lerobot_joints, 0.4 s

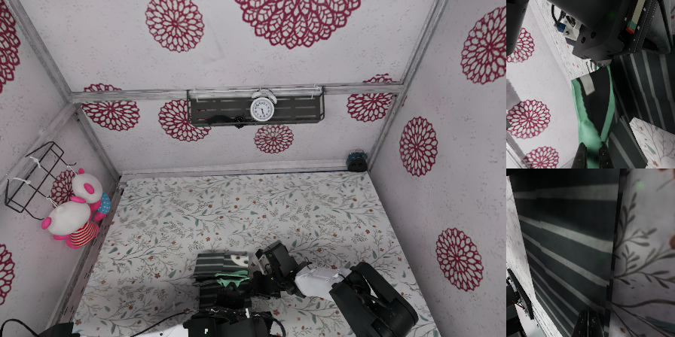R joints 35 100 41 -1 -38 42, 222 -20 19, -3 73 -69, 6 -68 -73, 3. L joints -78 87 57 -36 -55 43, 194 22 154, 86 -7 -51, -47 31 -83, 11. Camera -61 -44 887, 69 -1 -72, -3 -100 -2
{"right_j1.pos": 35.3, "right_j2.pos": 100.1, "right_j3.pos": 41.2, "right_j4.pos": -1.4, "right_j5.pos": -38.0, "right_j6.pos": 42.5, "right_grip.pos": 3, "left_j1.pos": -78.4, "left_j2.pos": 87.3, "left_j3.pos": 56.7, "left_j4.pos": -36.2, "left_j5.pos": -54.8, "left_j6.pos": 43.3, "left_grip.pos": 12}

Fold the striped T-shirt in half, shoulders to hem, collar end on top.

{"right_j1.pos": 35.0, "right_j2.pos": 99.7, "right_j3.pos": 41.3, "right_j4.pos": -2.4, "right_j5.pos": -37.6, "right_j6.pos": 42.2, "right_grip.pos": 3, "left_j1.pos": -87.6, "left_j2.pos": 93.2, "left_j3.pos": 55.3, "left_j4.pos": -41.9, "left_j5.pos": -67.3, "left_j6.pos": 18.4, "left_grip.pos": 0}
